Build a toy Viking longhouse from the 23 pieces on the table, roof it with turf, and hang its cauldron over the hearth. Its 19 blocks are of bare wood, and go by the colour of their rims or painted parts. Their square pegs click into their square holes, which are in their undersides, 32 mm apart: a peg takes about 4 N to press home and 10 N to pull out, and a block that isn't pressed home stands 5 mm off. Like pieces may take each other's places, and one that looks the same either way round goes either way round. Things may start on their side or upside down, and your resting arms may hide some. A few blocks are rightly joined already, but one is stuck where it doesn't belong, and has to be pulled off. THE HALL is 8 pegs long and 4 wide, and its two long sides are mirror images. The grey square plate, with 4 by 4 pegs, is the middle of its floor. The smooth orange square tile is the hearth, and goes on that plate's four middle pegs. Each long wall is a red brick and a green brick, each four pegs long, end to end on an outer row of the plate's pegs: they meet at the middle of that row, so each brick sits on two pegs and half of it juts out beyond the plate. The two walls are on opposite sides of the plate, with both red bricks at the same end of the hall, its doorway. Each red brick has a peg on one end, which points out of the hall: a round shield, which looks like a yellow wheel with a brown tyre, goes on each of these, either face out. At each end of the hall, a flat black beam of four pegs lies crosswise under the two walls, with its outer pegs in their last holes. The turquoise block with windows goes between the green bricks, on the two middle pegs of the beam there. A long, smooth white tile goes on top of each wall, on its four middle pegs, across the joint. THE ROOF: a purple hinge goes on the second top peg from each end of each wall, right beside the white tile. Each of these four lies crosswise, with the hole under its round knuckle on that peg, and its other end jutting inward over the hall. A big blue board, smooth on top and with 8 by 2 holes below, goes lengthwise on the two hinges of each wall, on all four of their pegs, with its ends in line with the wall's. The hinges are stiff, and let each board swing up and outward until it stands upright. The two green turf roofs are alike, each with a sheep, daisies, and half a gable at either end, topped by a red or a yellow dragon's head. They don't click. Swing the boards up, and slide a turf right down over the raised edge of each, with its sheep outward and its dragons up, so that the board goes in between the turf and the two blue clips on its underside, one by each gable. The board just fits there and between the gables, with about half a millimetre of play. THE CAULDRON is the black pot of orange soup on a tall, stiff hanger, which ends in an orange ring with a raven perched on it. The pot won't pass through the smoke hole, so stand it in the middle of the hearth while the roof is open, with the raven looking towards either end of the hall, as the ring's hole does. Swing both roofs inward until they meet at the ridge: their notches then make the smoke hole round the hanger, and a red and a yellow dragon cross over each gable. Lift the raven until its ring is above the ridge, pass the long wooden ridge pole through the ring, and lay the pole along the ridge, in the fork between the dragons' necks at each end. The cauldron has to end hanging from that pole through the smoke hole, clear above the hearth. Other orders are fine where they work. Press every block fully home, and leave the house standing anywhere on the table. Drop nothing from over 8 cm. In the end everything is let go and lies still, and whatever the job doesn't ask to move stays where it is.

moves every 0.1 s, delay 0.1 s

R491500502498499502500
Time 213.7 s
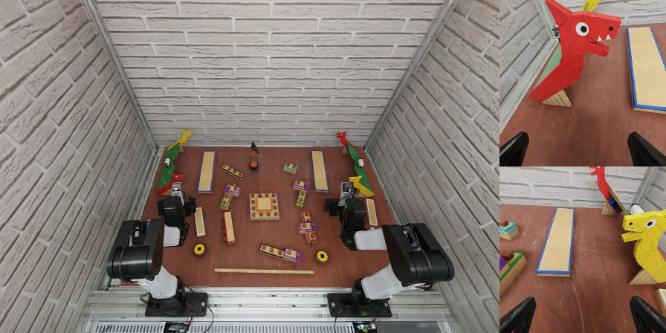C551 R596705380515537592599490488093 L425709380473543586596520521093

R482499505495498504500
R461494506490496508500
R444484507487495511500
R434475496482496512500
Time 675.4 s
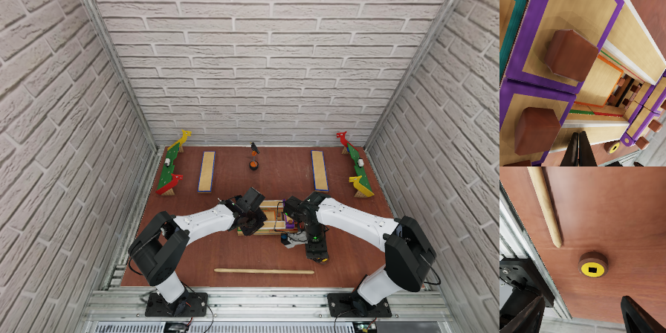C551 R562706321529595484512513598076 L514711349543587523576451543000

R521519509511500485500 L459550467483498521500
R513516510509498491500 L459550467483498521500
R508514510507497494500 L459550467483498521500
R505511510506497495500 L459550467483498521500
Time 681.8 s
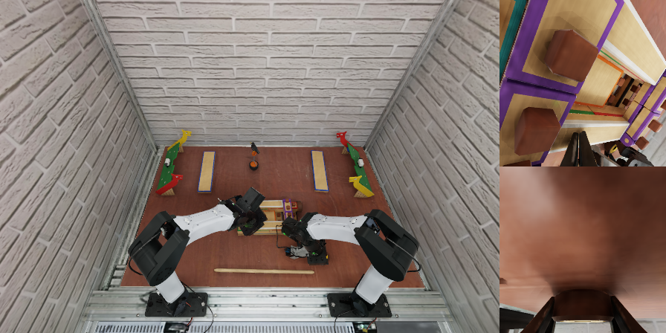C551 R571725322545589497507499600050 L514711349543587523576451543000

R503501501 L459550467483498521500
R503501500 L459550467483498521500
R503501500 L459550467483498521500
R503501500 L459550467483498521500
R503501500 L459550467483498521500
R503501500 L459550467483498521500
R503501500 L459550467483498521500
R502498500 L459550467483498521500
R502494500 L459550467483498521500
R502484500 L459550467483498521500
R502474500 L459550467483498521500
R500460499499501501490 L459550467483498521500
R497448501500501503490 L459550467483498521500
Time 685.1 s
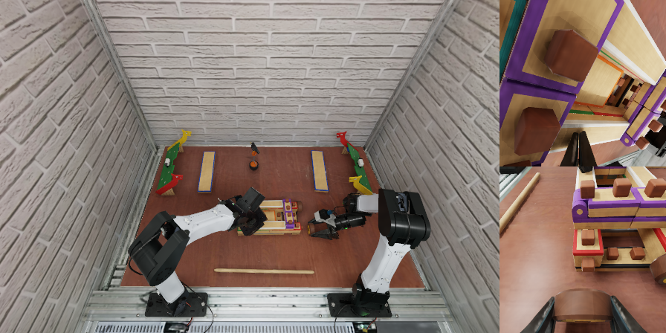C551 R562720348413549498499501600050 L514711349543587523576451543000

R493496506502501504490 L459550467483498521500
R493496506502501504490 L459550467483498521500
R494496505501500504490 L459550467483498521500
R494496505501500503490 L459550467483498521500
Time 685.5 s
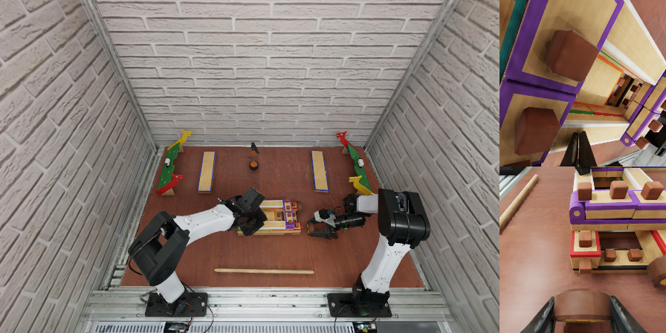C551 R562720349412547499500500600050 L514711349543587523576451543000

R494496505501500503490 L459550467483498521500
R494496505501500503490 L459550467483498521500
R494496505501500503490 L459550467483498521500
R494496505501500503490 L459550467483498521500
R494496505501500503490 L459550467483498521500
R494496505501500503490 L459550467483498521500
R494496505501500503490 L459550467483498521500
R495496504 L459550467483498521500
R497496504 L459550467483498521500
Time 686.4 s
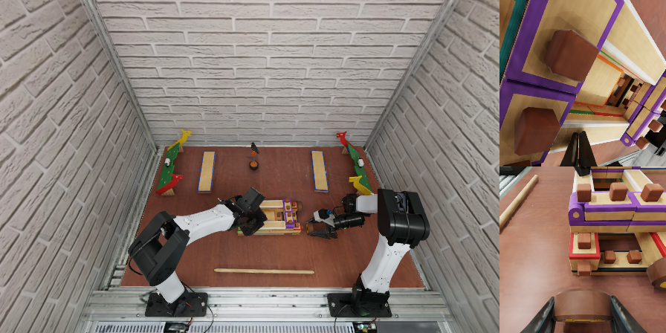C551 R561720349412547499499500600050 L514711349543587523576451543000

R498496503 L459550467483498521500
R498496503 L459550467483498521500
R498496503 L459550467483498521500
R498497503 L459550467483498521500
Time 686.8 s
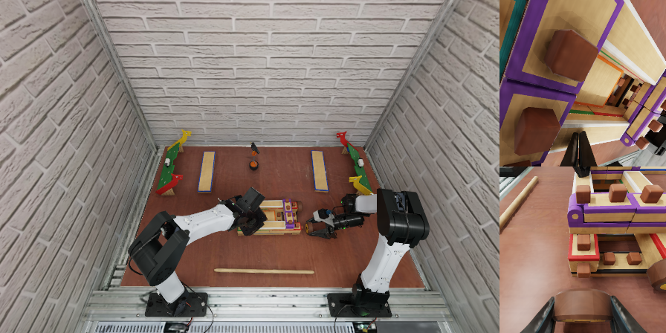C551 R561720349411546499499500600050 L514711349543587523576451543000

R497497502 L459550467483498521500
R496497502 L459550467483498521500
R494497501 L459550467483498521500
R494497500 L459550467483498521500
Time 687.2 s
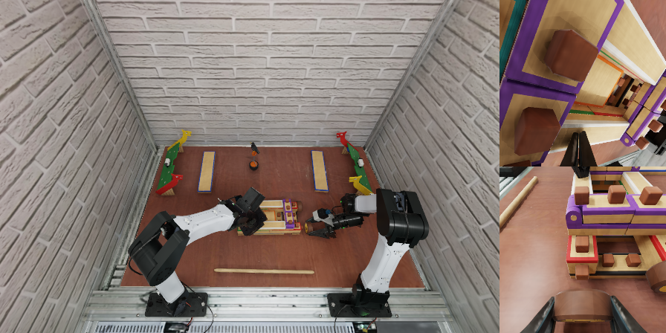C551 R560720350411546500499499600050 L514711349543587523576451543000

R494497499 L459550467483498521500
R495497499 L459550467483498521500
R495497498 L459550467483498521500
R496497498 L459550467483498521500
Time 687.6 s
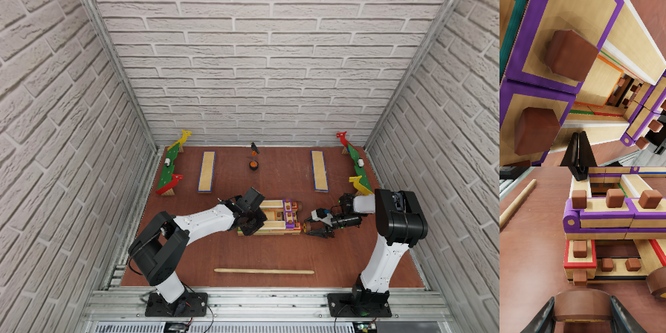C551 R559720350411545500500500600050 L514711349543587523576451543000

R496497498 L459550467483498521500
R497497498 L459550467483498521500
R498497498 L459550467483498521500
R499497498 L459550467483498521500
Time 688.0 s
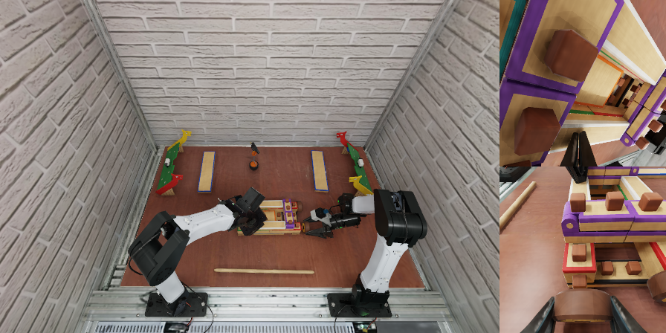C551 R558720350410544500500500600050 L514711349543587523576451543000

R499497498 L459550467483498521500
R499497498 L459550467483498521500
R500497498 L459550467483498521500
R500497498 L459550467483498521500
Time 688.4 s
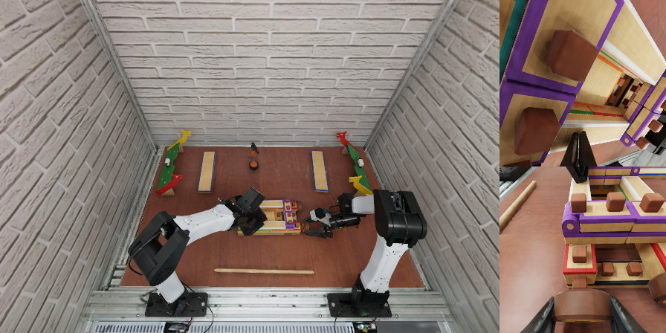C551 R557720350410544500500500600050 L514711349543587523576451543000

R500497498 L459550467483498521500
R500497498 L459550467483498521500
R500497498 L459550467483498521500
R500497498 L459550467483498521500
R501497498 L459550467483498521500
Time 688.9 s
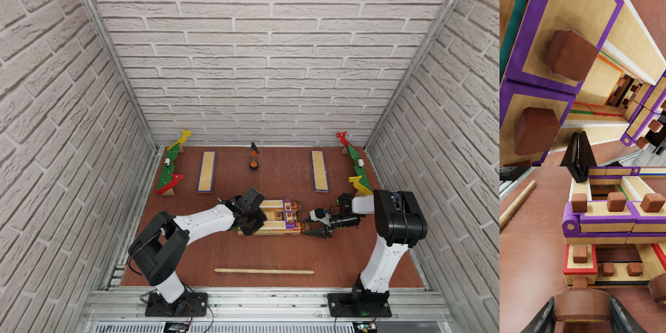C551 R557720350411545500500499600050 L514711349543587523576451543000

R501497499 L459550467483498521500
R501497500 L459550467483498521500
R501497500 L459550467483498521500
R501497500 L459550467483498521500
R500497500 L459550467483498521500
R501497500 L459550467483498521500
R500497500 L459550467483498521500
R500497500 L459550467483498521500
R500497500 L459550467483498521500
R500497500 L459550467483498521500
R500497500 L459550467483498521500
R500497500 L459550467483498521500
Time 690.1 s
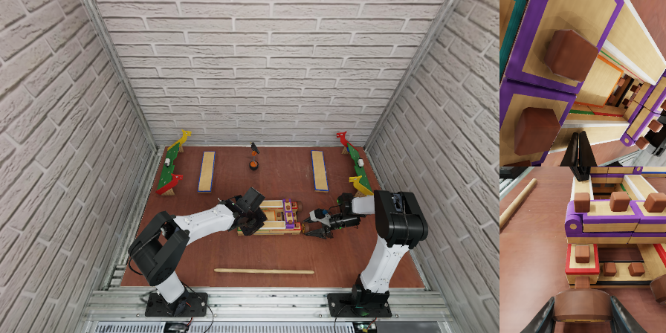C551 R557720350411546500499499600050 L514711349543587523576451543000

R500498500 L459550467483498521500
L459550467483498521500
L459550467483498521500
L459550467483498521500
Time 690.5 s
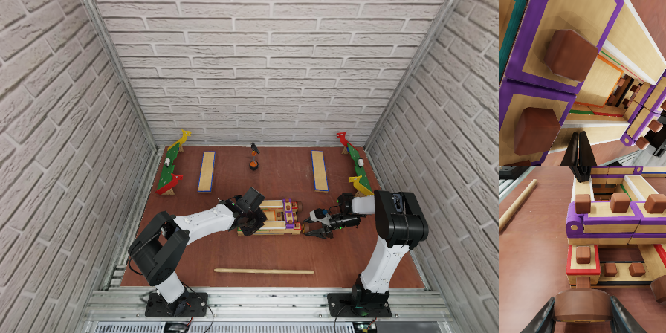C551 R557720350411546499499500600050 L514711349543587523576451543000

R500498501 L459550467483498521500
R500498501 L459550467483498521500
R500498501500500502490 L459550467483498521500
R500498502 L459550467483498521500
R500498502 L459550467483498521500
R500498503 L459550467483498521500
R500498503 L459550467483498521500
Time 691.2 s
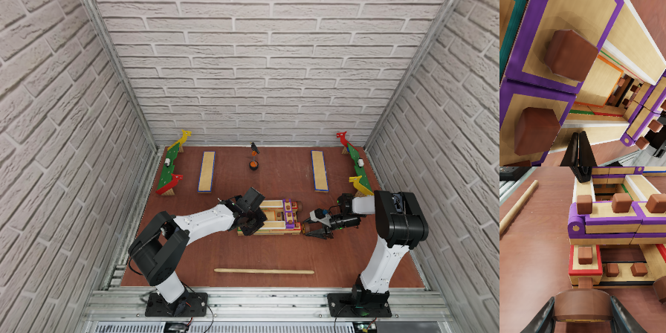C551 R557720349411546499499501600050 L514711349543587523576451543000

R500498504 L459550467483498521500
R500498504 L459550467483499521500
R500498504 L459550467483498521500
R500498504 L459550467483498521500
R500498504 L459550467483498521500
R500498504 L459550467483498521500
R499498504 L459550467483498521500
R499498503 L459550467483498521500
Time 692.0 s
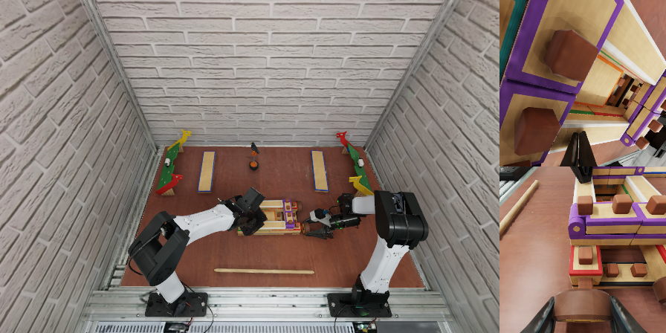C551 R557720349411546499499500600050 L514711349543587523576451543000

L459550467483498521500
L459550467483498521500
L459550467483498521500
L459550467483498521500
L459550467483498521500
L459550467483498521500
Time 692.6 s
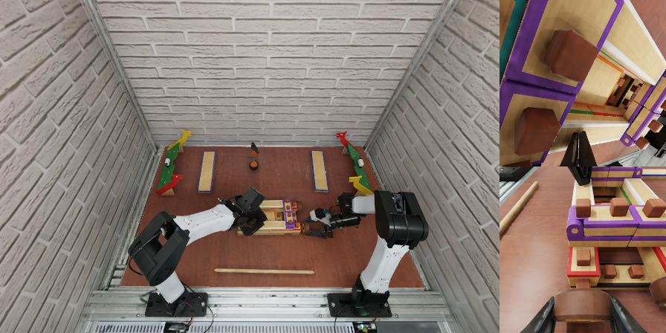C551 R557719350411545499499500600050 L514711349543587523576451543000

L459550467483498521500
L459550467483498521500
R500502499 L459550467483498521500
R500502499 L459550467483498521500
L459550467483498521500
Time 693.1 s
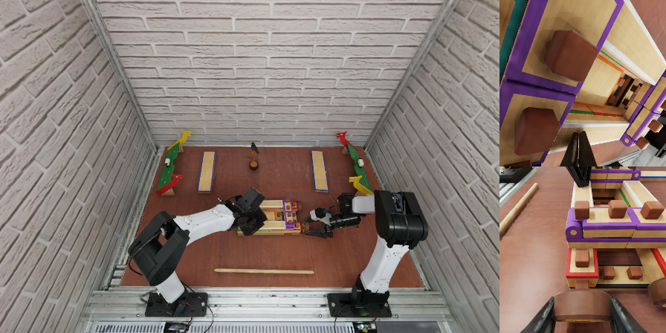C551 R557719350410544499499499600050 L514711349543587523576451543000

R499501500 L459550467483498521500
R498501500 L459550467483498521500
R498501500 L459550467483498521500
R498501501 L459550467483498521500
R497501501 L459550467483498521500
R496501501 L459550467483498521500
R496501501 L459550467483498521500
R496501500 L459550467483498521500
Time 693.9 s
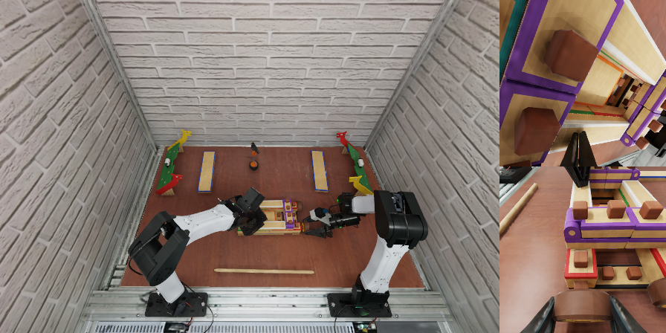C551 R557719350410544499499500600050 L514711349543587523576451543000

R496501500 L459550467483498521500
R496501500 L459550467483498521500
R496501499 L459550467483498521500
R496501499 L459550467483498521500
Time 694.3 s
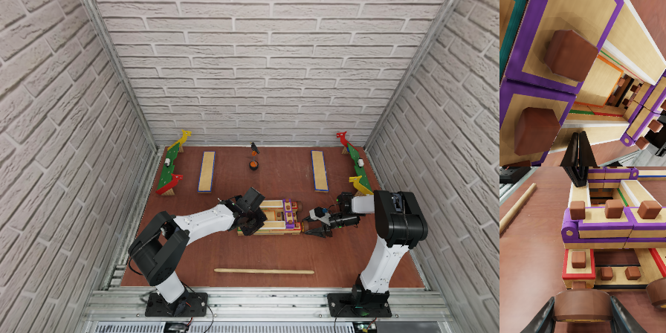C551 R557719351410544500500500600050 L514711349543587523576451543000

R496501499 L459550467483498521500
R496501498 L459550467483498521500
R496501498 L459550467483498521500
R496501498 L459550467483498521500
R496501498 L459550467483498521500
R496501498 L459550467483498521500
R496500498 L459550467483498521500
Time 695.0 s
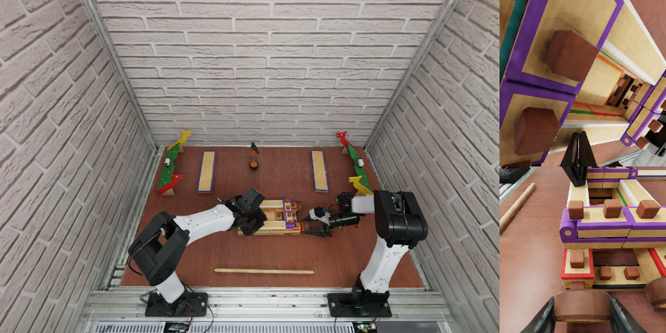C551 R557719351410544500500500600050 L514711349543587523576451543000

R496500497 L459550467483498521500
R496500497 L459550467483498521500
R497500497 L459550467483498521500
R498500497 L459550467483498521500
R500501497 L459550467483498521500
R501501497 L459550467483498521500
R504501497 L459550467483498521500
R506501497 L459550467483498521500
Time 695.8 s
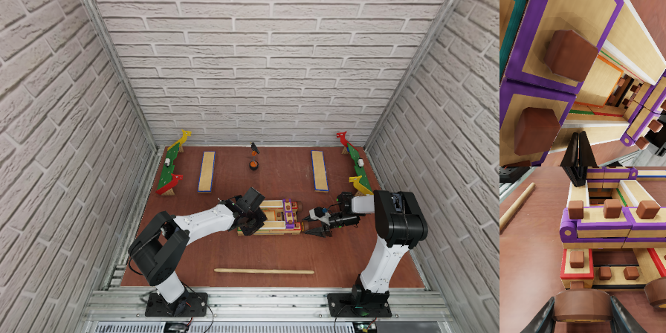C551 R557719351410544500500499600050 L514711349543587523576451543000

R507501497 L459550467483498521500
R508501498 L459550467483498521500
R508500499 L459550467483498521500
R507500499 L459550467483498521500
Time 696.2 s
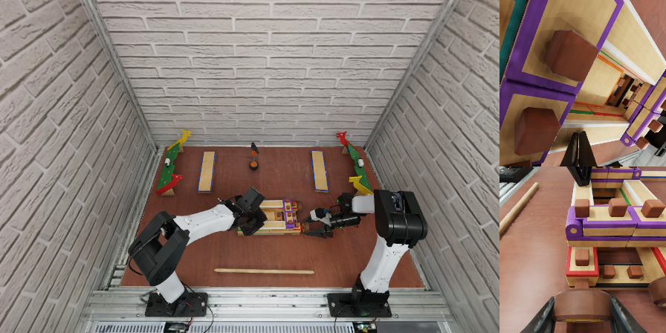C551 R558719350410544499498499600051 L514711349543587523576451543000

R505501499 L459550467483498521500
R504501499 L459550467483498521500
R503501500 L459550467483498521500
R503501500 L459550467483498521500
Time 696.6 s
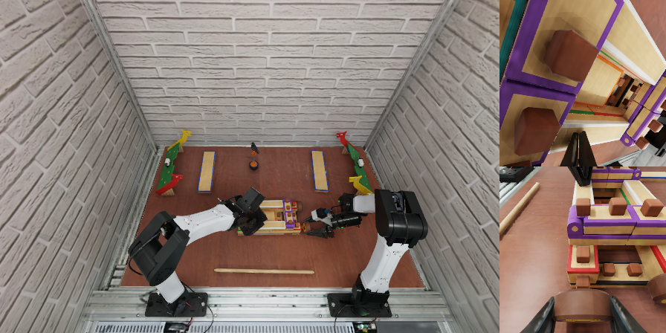C551 R558719350410544499498499600051 L514711349543587523576451543000

R503501500 L459550467483498521500
R503501500 L459550467483498521500
R503501500 L459550467483498521500
R503501500 L459550467483498521500
R503501500 L459550467483498521500
R503501500 L459550467483498521500
R502501500 L459550467483498521500
L459550467483498521500
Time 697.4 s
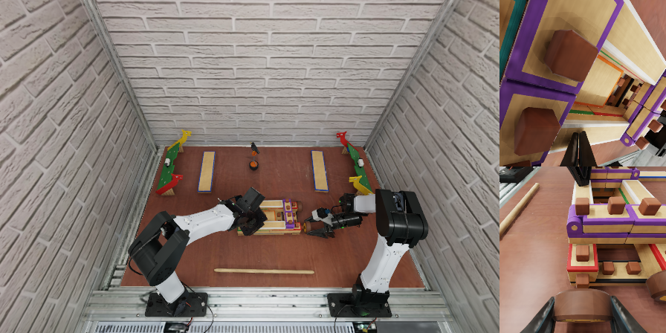C551 R559719350410544499499499600051 L514711349543587523576451543000

L459550467483498521500
L459550467483498521500
L459550467483498521500
L459550467483498521500
R500502500 L459550467483498521500
L459550467483498521500
R498501500 L459550467483498521500
R497501500 L459550467483498521500
R496501500 L459550467483498521500
R496501500 L459550467483499521500
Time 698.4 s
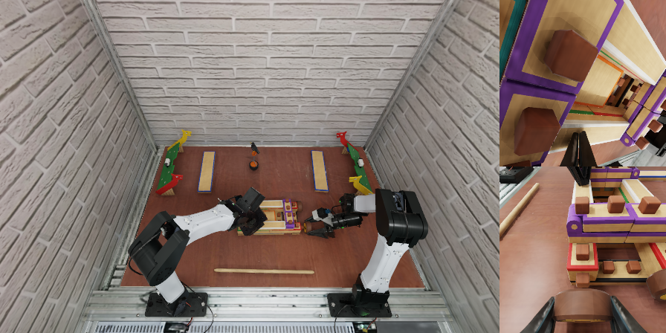C551 R559719350410544499499500600051 L514711349543587523576451543000

R496501500 L459550467483498521500
R495501499 L459550467483498521500
R494501499 L459550467483498521500
R494500498 L459550467483498521500
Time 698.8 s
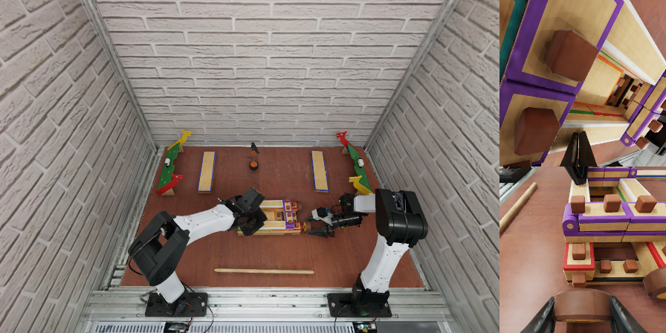C551 R559719351410544500500500600051 L514711349543587523576451543000

R495500497 L459550467483498521500
R496500497 L459550467483498521500
R496500496 L459550467483498521500
R496500496 L459550467483498521500
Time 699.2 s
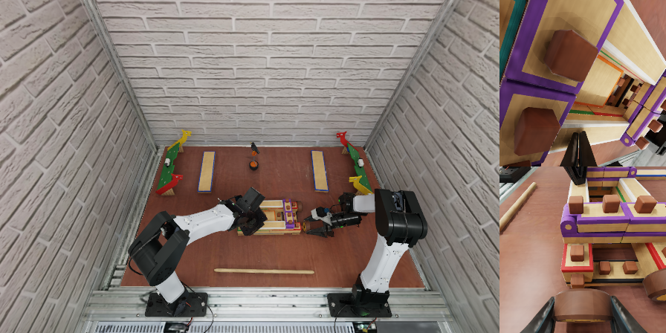C551 R558719351410544500500500600051 L514711349543587523576451543000

R496500496 L459550467483498521500
R496500496 L459550467483498521500
R496500496 L459550467483498521500
R497499497 L459550467483498521500
R498498499 L459550467483498521500
R498498499 L459550467483498521500
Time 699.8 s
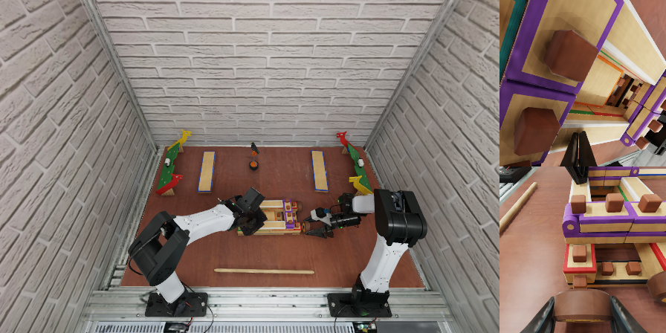C551 R558720350410544499500501600051 L514711349543587523576451543000

R498498499 L459550467483498521500
R498498499 L459550467483498521500
R498498499 L459550467483499521500
R499498499 L459550467483498521500
R499498499 L459550467483498521500
L459550467483498521500
L459550467483498521500
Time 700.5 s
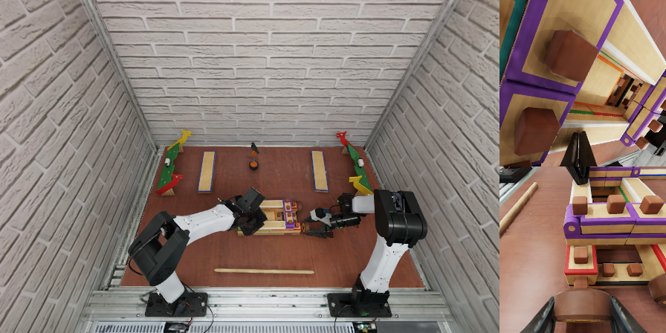C551 R558720350410544499499500600051 L514711349543587523576451543000

L459550467483498521500
L459550467483498521500
L459550467483498521500
L459550467483498521500
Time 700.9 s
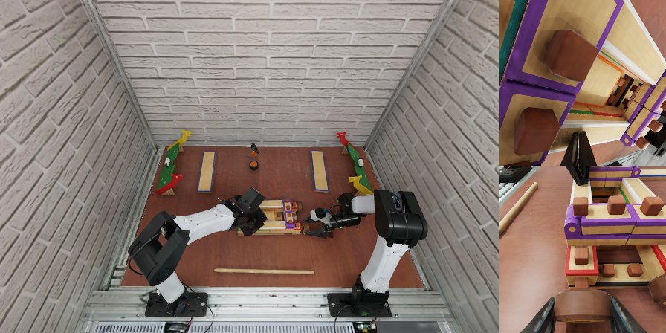C551 R557719350410544499499500600051 L514711349543587523576451543000

L459550467483498521500
R500500499 L459550467483498521500
R500501499 L459550467483498521500
R500501499 L459550467483498521500
R500501499 L459550467483499521500
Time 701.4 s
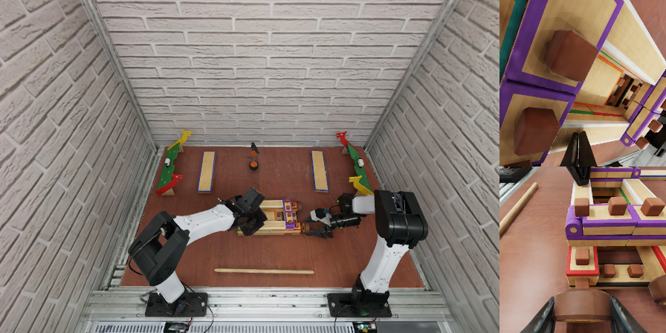C551 R557719350410544499499500600051 L514711349543587523576451543000

L459550467483499521500
L459550467483498521500
L459550467483498521500
L459550467483498521500
L459550467483498521500
L459550467483498521500
L459550467483498521500
L459550467483498521500
L459550467483498521500
R499500500 L459550467483498521500
L459550467483499521500
R498500500 L459550467483498521500
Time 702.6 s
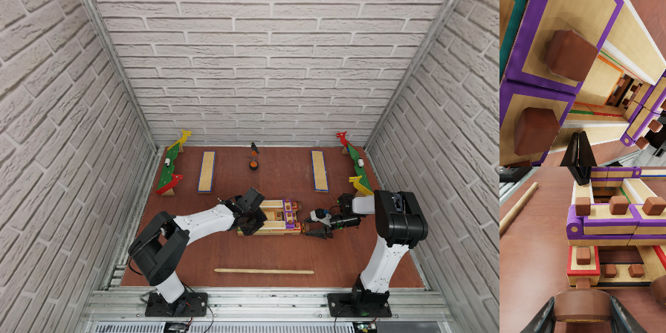C551 R557719349410544499499500600051 L514711349543587523576451543000

L459550467483498521500
R498500500 L459550467483498521500
R498500500 L459550467483498521500
R498500500 L459550467483499521500
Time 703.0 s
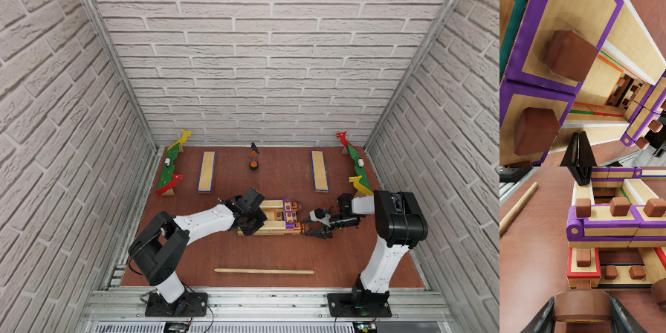C551 R557719349410544499499500600051 L514711349543587523576451543000

R498500500 L459550467483498521500
R497500500 L459550467483498521500
R496500500 L459550467483498521500
R496500500 L459550467483498521500
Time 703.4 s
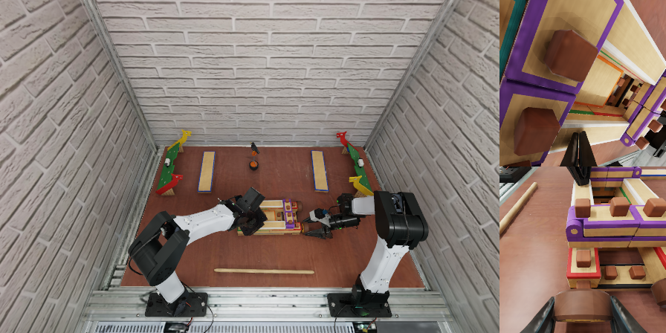C551 R557719349410544500500500600051 L514711349543587523576451543000

R496500500 L459550467483498521500
R496500500 L459550467483498521500
R496500500 L459550467483498521500
R496500500 L459550467483498521500
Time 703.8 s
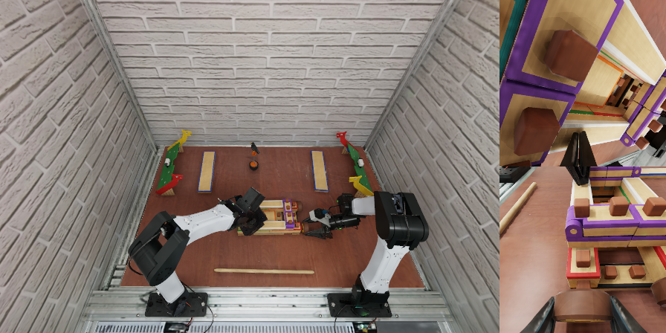C551 R557719349411545500500501600051 L514711349543587523576451543000

R496500500 L459550467483499521500
R496500500 L459550467483498521500
R496500500 L459550467483498521500
R496500500 L459550467483498521500
R496500500 L459550467483498521500
R496500500 L459550467483498521500
R496500500 L459550467483498521500
R496499501 L459550467483498521500
R496499500 L459550467483498521500
R497499501 L459550467483498521500
R497498501 L459550467483498521500
R497498501 L459550467483498521500
R497498501 L459550467483498521500
R497497501 L459550467483498521500
R497497501 L459550467483498521500
R497497501 L459550467483498521500
R497496501 L459550467483498521500
R497496501 L459550467483498521500
R497496501 L459550467483498521500
R497496501 L459550467483498521500
R497495501 L459550467483498521500
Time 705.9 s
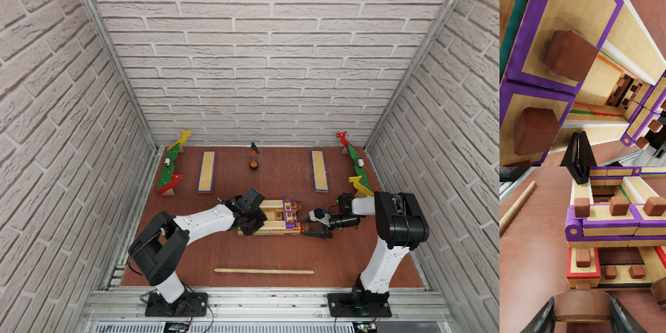C551 R557719349411546500500500600051 L514711349543587523576451543000

R498495501 L459550467483498521500
R498495501 L459550467483498521500
R498495501 L459550467483498521500
R498496501 L459550467483498521500
R497496501 L459550467483498521500
R497496501 L459550467483498521500
R497496501 L459550467483498521500
R498496501 L459550467483498521500
R498496501 L459550467483498521500
R497496501 L459550467483498521500
R497496501 L459550467483498521500
R498496501 L459550467483498521500
R498495501 L459550467483498521500
R498495501 L459550467483498521500
R498495501 L459550467483498521500
R498495501 L459550467483498521500
R498495501 L459550467483498521500
R498494501 L459550467483498521500
